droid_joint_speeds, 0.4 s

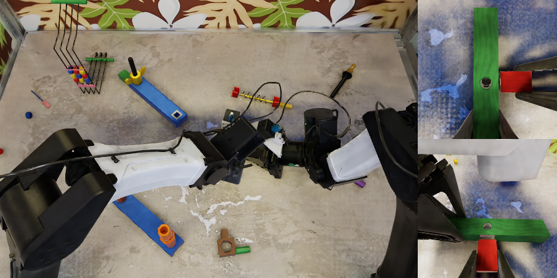R joints 12 120 40 41 -56 -34, 342 -81 14, 24 90 -37, 96 -26 -1, 21. L joints -53 118 75 -24 -16 -33, 313 -28 14, 43 -12 -89, -28 -96 0, 24. Camera -6 -5 720, 48 1 -88, 1 -100 -1

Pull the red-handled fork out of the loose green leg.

[-0.05, -0.08, -0.04, -0.15, 0.03, -0.09, 1.00, 0.01, -0.01, -0.04, 0.03, 0.00, 0.01, 1.00]
